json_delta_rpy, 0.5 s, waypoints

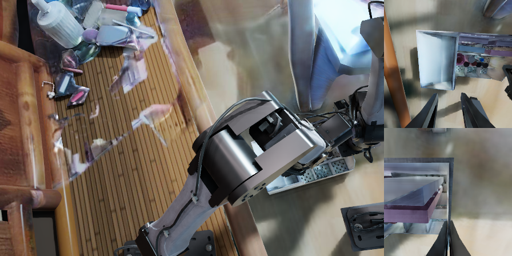R 228 -241 90, 15 3 -99, 14 -99 -1, 3. L 184 -72 208, 15 7 -99, 19 -98 -4, 38. Camera -5 0 1058, 36 19 -91, -12 -96 -25

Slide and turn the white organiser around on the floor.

{"right": {"position": {"x": -1.6, "y": 0.0, "z": 1.0}, "rotation": {"roll": -1.1, "pitch": 1.1, "yaw": 4.8}, "grip": 0.00}, "left": {"position": {"x": 4.0, "y": -9.9, "z": -27.2}, "rotation": {"roll": -2.1, "pitch": -1.4, "yaw": 0.7}, "grip": 0.41}}
